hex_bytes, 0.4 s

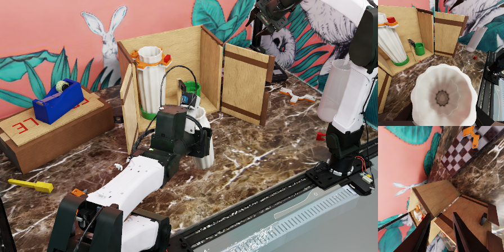R 197 510 1128, -51 76 40, 67 64 -36, 42. L 22 624 768, 39 35 85, 92 -10 -38, 62. Camera 797, 0 62 78, 100 0 0

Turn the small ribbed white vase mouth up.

A2C89999562E8C177D92079B89086B78F6E393C915
